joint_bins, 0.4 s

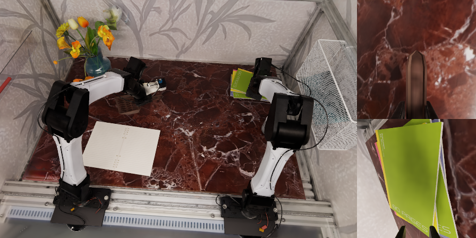R joints -4 115 81 -19 10 102, 510 -366 92, 59 -22 -77, -73 27 -63, 27. L joints -20 114 82 -32 10 46, 427 111 72, 33 -32 -89, -90 -39 -19, 22. Camera -162 -43 860, 53 2 -85, 6 -100 2

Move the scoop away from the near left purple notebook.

128 128 128 128 128 128 71 115 151 155 122 139 139 16
